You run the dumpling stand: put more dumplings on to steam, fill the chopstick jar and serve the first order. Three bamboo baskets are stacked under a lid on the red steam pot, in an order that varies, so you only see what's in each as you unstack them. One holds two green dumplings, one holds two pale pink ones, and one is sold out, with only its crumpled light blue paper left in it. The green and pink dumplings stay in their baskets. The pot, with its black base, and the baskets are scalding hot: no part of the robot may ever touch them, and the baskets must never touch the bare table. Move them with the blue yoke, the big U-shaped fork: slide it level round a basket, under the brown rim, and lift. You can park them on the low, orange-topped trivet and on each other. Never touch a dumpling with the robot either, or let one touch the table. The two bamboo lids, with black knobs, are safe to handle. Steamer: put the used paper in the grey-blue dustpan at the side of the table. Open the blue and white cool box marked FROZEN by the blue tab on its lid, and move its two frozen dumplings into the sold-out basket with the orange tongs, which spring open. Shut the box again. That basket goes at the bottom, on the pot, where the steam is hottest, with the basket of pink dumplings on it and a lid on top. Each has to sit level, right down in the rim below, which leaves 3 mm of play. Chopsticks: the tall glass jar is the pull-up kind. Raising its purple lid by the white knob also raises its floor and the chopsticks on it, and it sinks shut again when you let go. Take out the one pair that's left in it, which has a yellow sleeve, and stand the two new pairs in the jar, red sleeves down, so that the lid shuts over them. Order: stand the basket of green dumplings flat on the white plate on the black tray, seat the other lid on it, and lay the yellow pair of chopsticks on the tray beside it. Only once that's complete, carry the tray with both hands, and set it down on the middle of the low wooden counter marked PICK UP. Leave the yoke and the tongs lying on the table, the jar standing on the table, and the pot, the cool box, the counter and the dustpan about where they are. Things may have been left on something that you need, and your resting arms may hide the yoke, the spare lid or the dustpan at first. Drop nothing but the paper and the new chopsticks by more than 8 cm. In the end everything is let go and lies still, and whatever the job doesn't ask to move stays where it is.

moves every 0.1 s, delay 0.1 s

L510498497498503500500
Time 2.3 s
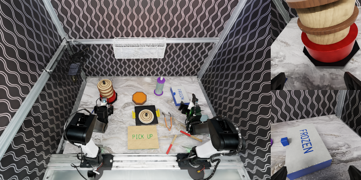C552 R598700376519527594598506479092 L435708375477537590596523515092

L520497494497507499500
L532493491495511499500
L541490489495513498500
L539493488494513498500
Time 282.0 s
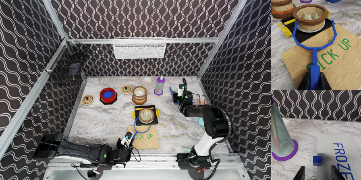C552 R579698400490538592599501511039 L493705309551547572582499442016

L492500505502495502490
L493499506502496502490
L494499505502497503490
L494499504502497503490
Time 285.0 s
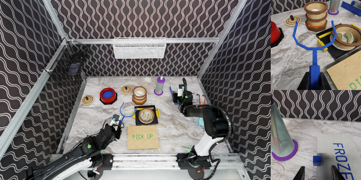C552 R579698400490538592599501511039 L473688330535548580591504458016

L519503524502514495490
L524499521505515493490
L526497520507514492490
L522498522508511492490
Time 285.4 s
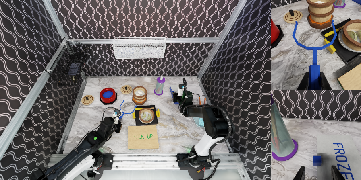C552 R579698400490538592599501511039 L472693340535553577590504456016

L518498521508509493490
L517496515508509493490
L517492511509509492490
L517492508508508492490
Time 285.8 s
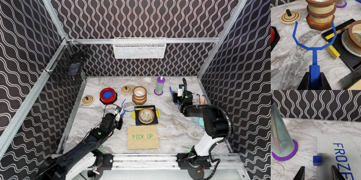C552 R579698400490538592599501511039 L474697346537553576589504455016

L516496505507507493490
L515497504506507494490
L514498504506506495490
L514498504505506495490
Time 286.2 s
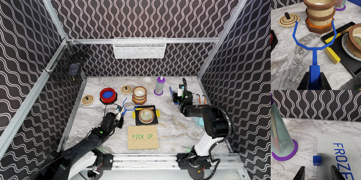C552 R579698400490538592599501511039 L475699348538551577589503454016

L513497503505506495490
L511495501505506495490
L510493499505506495490
L510493498505506495490
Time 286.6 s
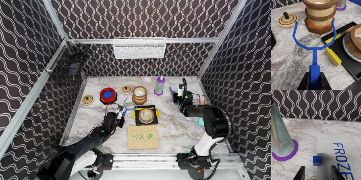C552 R579698400490538592599501511039 L476700350538551577589504454016

L510494497504506495490
L509495497504506495490
L508495497504505496490
L507493499503504497490
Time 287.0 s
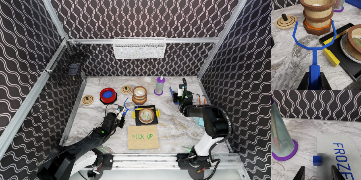C552 R579698400490538592599501511039 L477700349541549577587502452016

L505493501503502498490
L503495501
L501496501
hold
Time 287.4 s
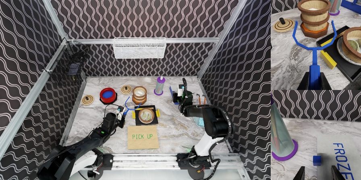C552 R579698400490538592599501511039 L479699350544546577586502449016

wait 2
L501500502
L503500505
L504500508
L505499511
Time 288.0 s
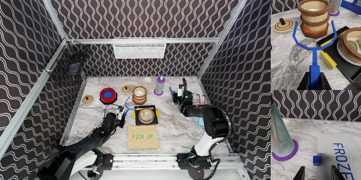C552 R579698400490538592599501511039 L479699350544546577586502449016

L507495514
L509489516
L509487517503500498490
L509488516502500498490
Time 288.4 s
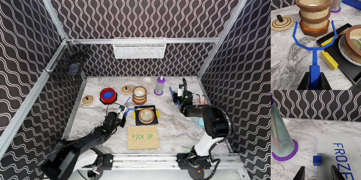C552 R579698400490538592599501511039 L480701352544548576586502449016

L507490513
L505491509
L504492507
L503492506
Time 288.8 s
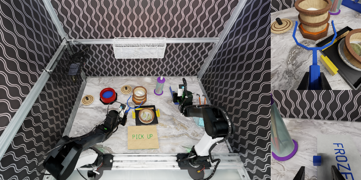C552 R579698400490538592599501511039 L481700354544548576586502449016

L503492506
L503492507
L504493508
L504496509501499499490
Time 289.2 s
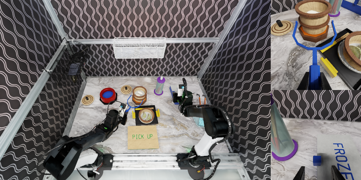C552 R579698400490538592599501511039 L482699355545547576586502449016

L504498509
L504499509
L504498509
L504497509
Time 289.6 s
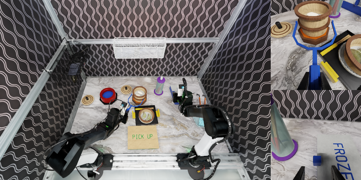C552 R579698400490538592599501511039 L483699357545547576586502449016

L504497509
L504497509
L505497511
L506498512
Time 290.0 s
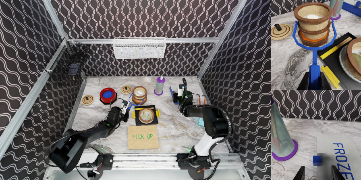C552 R579698400490538592599501511039 L485698360545547576586502449016

L507498514
L507499515
L507499515
L507499516
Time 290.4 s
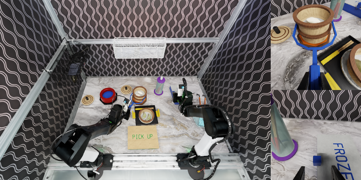C552 R579698400490538592599501511039 L487699364545547576586502449016

L507499515
L508498516
L507499515
L507499515
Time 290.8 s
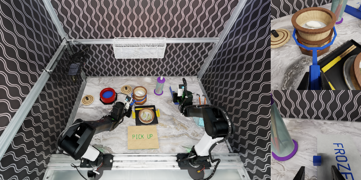C552 R579698400490538592599501511039 L490699369545547576586502449016

L507500515
L507500515500499500490
L505499510
L502497505
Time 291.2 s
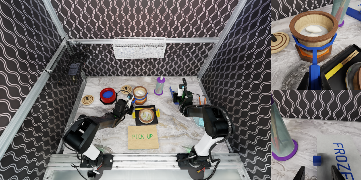C552 R579698400490538592599501511039 L493698373545546577586502449016

L498493498499499501490
L496490495497499502490
L496486495497499502490
L496481495
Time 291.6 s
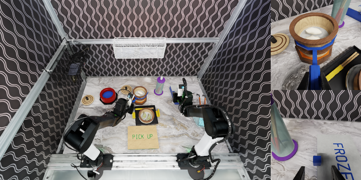C552 R579698400490538592599501511039 L493697374545547576586502449016

L497478496
L496479495
L497473497
L498467498
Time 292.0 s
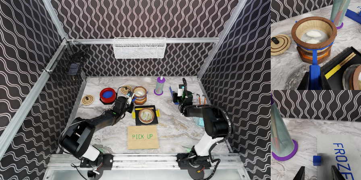C552 R579698400490538592599501511039 L493693373544549575586502449016

L500472501503499499490
L501481503504499498490
L500491502
L500493501
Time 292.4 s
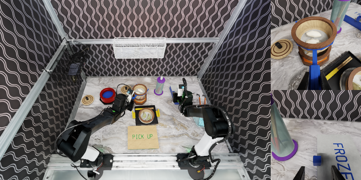C552 R579698400490538592599501511039 L493686374544548576586502449016

L500493501
L500493501
L500493501
L500493501
L500493501
L500493501
L500493501
L499494501
L500494501
L500495501
L500497500
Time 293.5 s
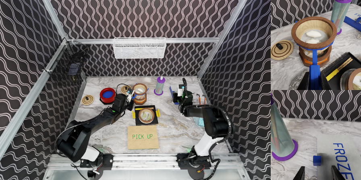C552 R579698400490538592599501511039 L493685374544547577586502449016

hold
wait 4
L491496501
L482492502
L469489502499497500490
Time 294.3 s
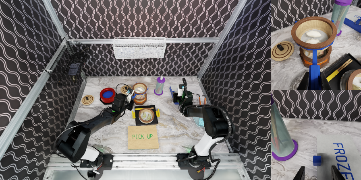C552 R579698400490538592599501511039 L492684374544545578587502450016

L461491500498493501490
L467499497496494502490
L466508494494493503490
L461516494492491503490
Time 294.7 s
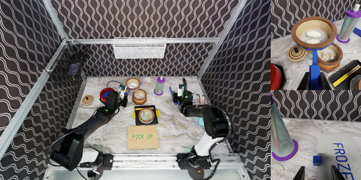C552 R579698400490538592599501511039 L481675377538540583591502458016

L460520493492490503490
L457523492492489503490
L457524492492488502490
L459524493492488502490
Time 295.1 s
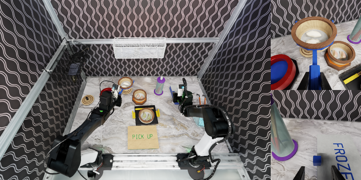C552 R579698400490538592599501511039 L469674376528541587595502468016

L458525494492488502490
L457526493492488501490
L459527493492488501490
L462528493493489501490
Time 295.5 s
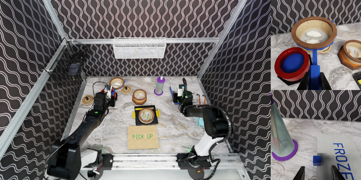C552 R579698400490538592599501511039 L455676376516542589598502481016

L469526493493491500490
L474525494494492500490
L479520495495494500490
L483518496496495500490
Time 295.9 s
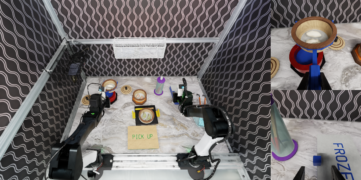C552 R579698400490538592599501511039 L445680375506545589600502492016

L488515496496497499490
L492517496497498499490
L494519496497498499490
L494521496496498500490
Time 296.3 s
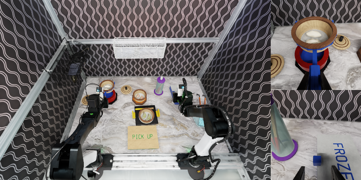C552 R579698400490538592599501511039 L441681375503545589600502496016

L494521497496498500490
L493521498497498500490
L494522498496498499490
L495523497495498500490
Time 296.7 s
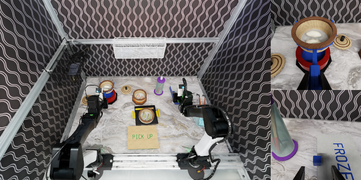C552 R579698400490538592599501511039 L440682375502544590600502497016

L497521498495499500490
L498520497495499500490
L498520497495499500490
L498520497495499499490
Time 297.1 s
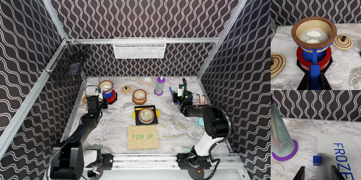C552 R579698400490538592599501511039 L440682375501543590600502498016

L498520497495500499490
L498518497495500500490
L499511498497500500490
L500503499
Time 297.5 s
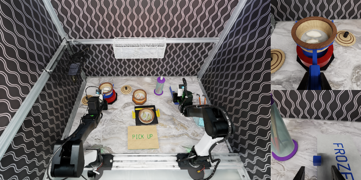C552 R579698400490538592599501511039 L439687374500547588600502499016

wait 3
L500503500
L500506500
L500509500
L500511500
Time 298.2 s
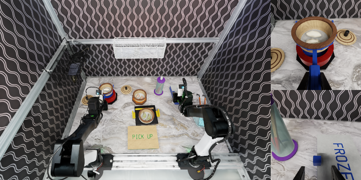C552 R579698400490538592599501511039 L439688374500547588600502499016

L500510501
L500508502
L500504502
hold
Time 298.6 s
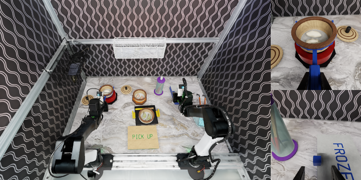C552 R579698400490538592599501511039 L439692374500548587600502499016

L500498502
L500498501
hold
hold
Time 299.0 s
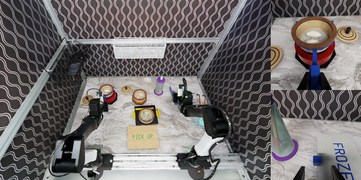C552 R579698400490538592599501511039 L439692374500547588600502499016

L500503500
L500506500
L500509500
L500510500
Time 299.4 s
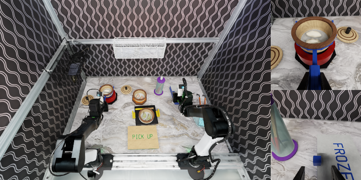C552 R579698400490538592599501511039 L439693374500547588600502499016

L500509500
L500507501
L500507501
L500508500
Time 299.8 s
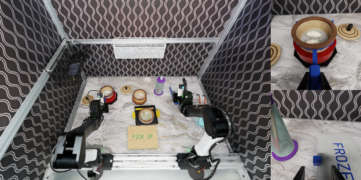C552 R579698400490538592599501511039 L439696374500548588600502499016

L500511498
L500513496
L500512496
L500509497
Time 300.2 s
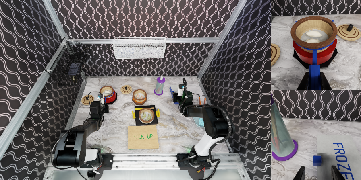C552 R579698400490538592599501511039 L439698374500545589600502499016

L500506497
L500507497
L500508497497500500490
L500508496496500500490
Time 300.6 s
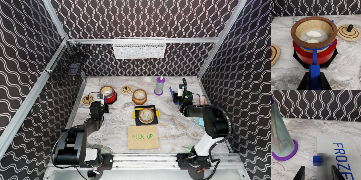C552 R578698400490538592599501511039 L439698374500544590600502499016

L500509487494500500490
L500510478493500500490
L500509473494500500490
L500505473496500500490
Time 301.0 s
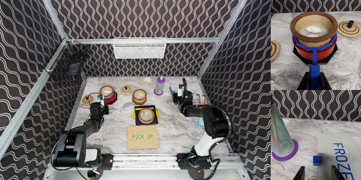C552 R578698400490538592599501511039 L438700371500547588600502499016

L500504476496500500490
L500506476496500500490
L500506477496500500490
L500507477496500500490
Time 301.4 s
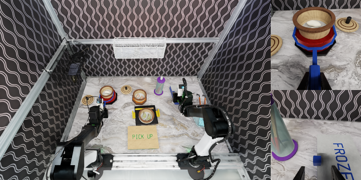C552 R578698400490538592599501511039 L438699364500548588600502499016

L500508477496500500490
L500508477496500500490
L500507475496500500490
L500506474496500500490
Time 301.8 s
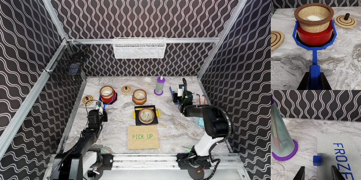C552 R578698400490538592599501511039 L438700358500548588600502499016

L500506480496500500490
L499509480494500500490
L499512481493500501490
L498512479493499501490
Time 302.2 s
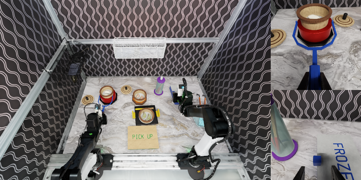C552 R578698400490538592599501511039 L438699353500547588600502499016

L499511481494499501490
L499511485494499501490
L500507493496500500490
L501501499499501500490
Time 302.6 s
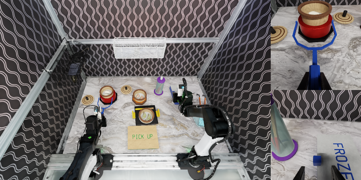C552 R578698400490538592599501511039 L438699349500548588600502499016

hold
L501499501
L501498501
L501498501
L502498501
L502498501
L502498501
L501498501
L501498501
L501498501
L501498500
L501498500
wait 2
L498499489500503500490
L497498478500507500490
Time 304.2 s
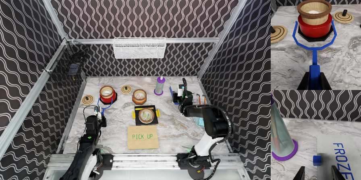C552 R578698400490538592599501511039 L438699349500548588600502498016

L498498467499514500490
L503506458496521500490
L515516463491528499490
L528518470489534498490
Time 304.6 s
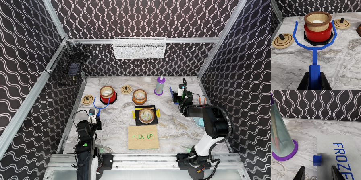C552 R578698400490538592599501511039 L432693342503540591600505494016

L540510488492539497490
L543500501497540497490
L543497516501537497490
L540494527506534498490
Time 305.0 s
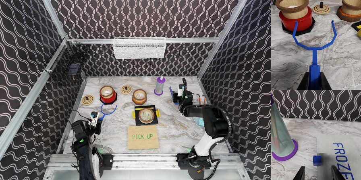C552 R578698400490538592599501511039 L439699339531551580593499464016

L530488525509525499490
L524488530510521500490
L524490533510519500490
L527495535508520499490
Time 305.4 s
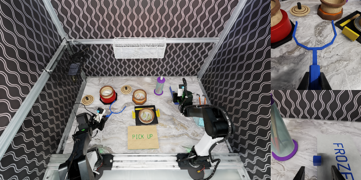C552 R578698400490538592599501511039 L448701347551551570581499442016

L525502533506519498490
L522501528506517498490
L520499526507515498490
L519499520505514498490
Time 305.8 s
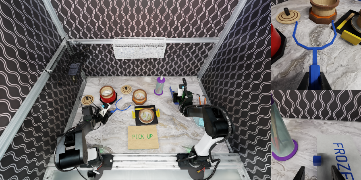C552 R578698400490538592599501511039 L453705357561550561571500429016

L516499513503511497490
L514500508502510497490
L512501505501508497490
L512503503499508497490
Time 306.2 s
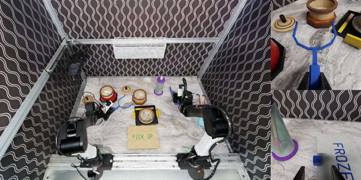C552 R578698400490538592599501511039 L456706363566548558565504424016

L512503502499508496490
L511502502499507496490
L511503501499507496490
L511502500498507496490
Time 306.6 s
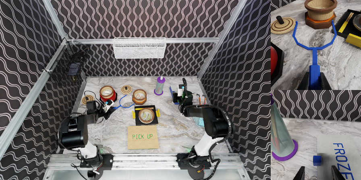C552 R578698400490538592599501511039 L457708366568548556561505421016

L510501498498506496490
L509499496498505496490
L508499494498504496490
L508500494497504496490
